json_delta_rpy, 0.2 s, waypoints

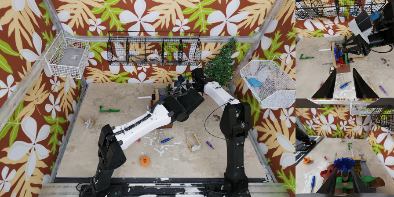R 459 -45 224, -5 97 -24, 100 6 2, 34. L 350 -44 290, 82 1 -57, -3 -100 -6, 35. Camera -125 85 874, 64 -1 -77, -1 -100 0

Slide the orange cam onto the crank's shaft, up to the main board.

{"right": {"position": {"x": 3.8, "y": -30.0, "z": 2.0}, "rotation": {"roll": 0.1, "pitch": 0.2, "yaw": -0.2}, "grip": 0.39}, "left": {"position": {"x": -59.9, "y": 10.4, "z": -70.0}, "rotation": {"roll": 27.2, "pitch": 18.7, "yaw": -23.6}}}
